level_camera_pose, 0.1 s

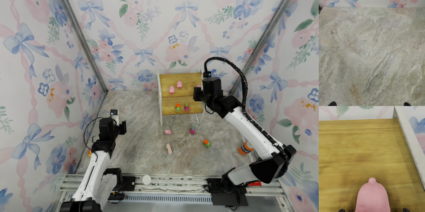R 225 522 536, -2 47 88, 100 1 2, 55. L -246 689 434, 2 50 87, 100 0 -2, 62. Camera 869, 0 78 63, 100 1 0
R556631384498547588600501502055 L439672358502550587600500498062

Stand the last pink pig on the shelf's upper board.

R556627382498547588600501502056 L439672358502550587600500498064
